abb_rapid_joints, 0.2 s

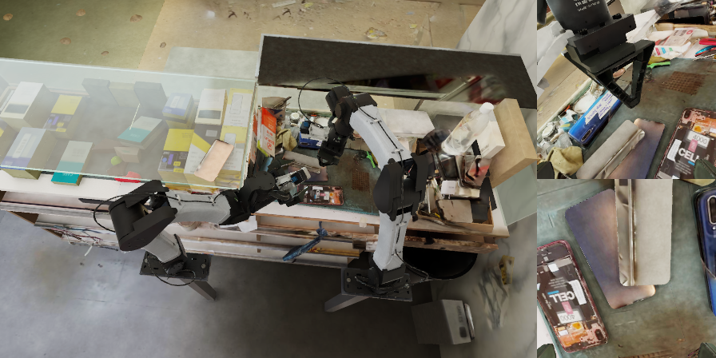R joints 22 118 110 -77 -9 -52, 375 -132 132, 1 16 -99, 96 -27 -4, 89. L joints -58 86 37 34 -11 21, 261 -41 172, 67 -70 -26, -73 -56 -39, 89. Camera -182 26 982, 46 2 -89, 9 -100 2
T_ROB_R: MoveAbsJ [22.1,118.4,109.6,-77.1,-8.6,-51.8], vmax, fine, tool0;
T_ROB_R: g_MoveTo 89.1;
T_ROB_L: MoveAbsJ [-57.6,85.9,36.6,33.6,-11.0,20.7], vmax, fine, tool0;
T_ROB_L: g_MoveTo 88.9;

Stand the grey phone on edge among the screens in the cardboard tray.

T_ROB_R: MoveAbsJ [25.8,128.0,118.8,-75.1,-7.1,-49.1], vmax, fine, tool0;
T_ROB_R: g_MoveTo 90.4;
T_ROB_L: MoveAbsJ [-59.9,80.7,28.9,40.7,-4.9,0.3], vmax, fine, tool0;
T_ROB_L: g_MoveTo 89.5;
